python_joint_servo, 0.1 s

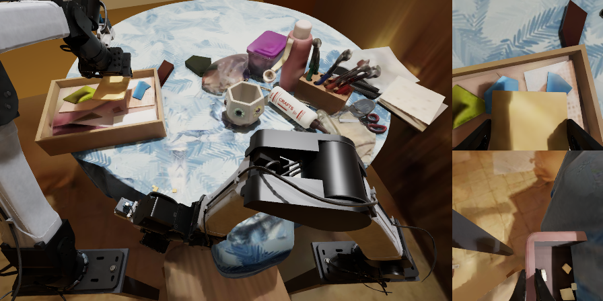R joints 80 131 64 22 7 7, 107 193 -47, 23 67 -70, 94 -33 -1, 10. L joints -1 114 94 -41 -1 -2, 497 298 126, 48 1 -88, 1 -100 -1, 80. Camera -84 8 558, 57 -4 -82, -4 -100 2
right.servo_j([1.398, 2.282, 1.109, 0.386, 0.114, 0.115])
right.gripper.move(0.010)
left.servo_j([-0.026, 1.992, 1.640, -0.715, -0.021, -0.039])
left.gripper.move(0.080)

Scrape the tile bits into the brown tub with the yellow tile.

right.gripper.move(0.000)
left.servo_j([-0.031, 1.994, 1.645, -0.725, -0.013, -0.025])
left.gripper.move(0.039)
